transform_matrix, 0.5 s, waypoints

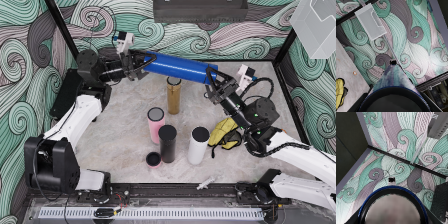R 266 -69 392, 71 61 34, 44 -1 -90, 64. L 306 102 410, 20 -97 11, -48 0 88, 65. Camera -176 46 858, 55 1 -83, 1 -100 -1
right matrix: 0.550 0.438 0.711 0.266 -0.789 -0.007 0.615 -0.069 0.274 -0.899 0.342 0.392; gripper: 0.064
left matrix: 0.856 -0.476 0.201 0.306 0.229 0.000 -0.973 0.102 0.464 0.879 0.109 0.410; gripper: 0.065

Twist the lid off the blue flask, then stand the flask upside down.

right matrix: 0.617 0.456 0.641 0.266 -0.712 -0.023 0.702 -0.073 0.335 -0.890 0.310 0.390; gripper: 0.089
left matrix: 0.864 -0.461 0.203 0.306 0.228 0.000 -0.974 0.102 0.449 0.888 0.105 0.404; gripper: 0.047
